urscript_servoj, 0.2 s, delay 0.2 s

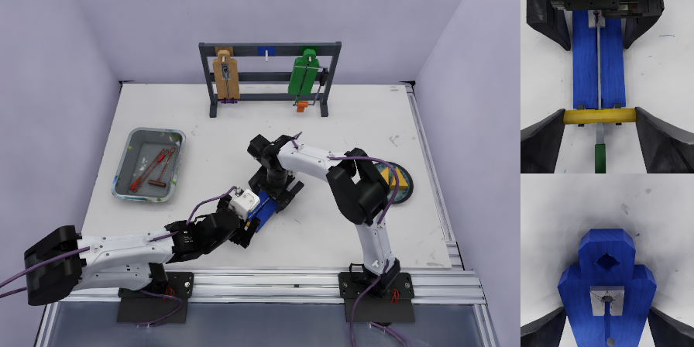R joints 44 120 86 -55 1 83, 252 -9 13, 0 0 -100, -64 -77 0, 86. L joints -66 62 23 2 -22 -15, 165 59 76, 63 -53 -57, -64 -77 0, 71. Camera -148 8 966, 46 1 -89, 0 -100 -1
servoj([0.7662, 2.0942, 1.4946, -0.9632, 0.0135, 1.4499]) # right
rq_move(1) # right
servoj([-1.1461, 1.0832, 0.4034, 0.0355, -0.3864, -0.2567]) # left
rq_move(43) # left

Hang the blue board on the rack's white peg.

servoj([0.7642, 2.0878, 1.4976, -0.9708, 0.0152, 1.4477]) # right
rq_move(0) # right
servoj([-1.1446, 1.0806, 0.3981, 0.0316, -0.3884, -0.2581]) # left
rq_move(162) # left
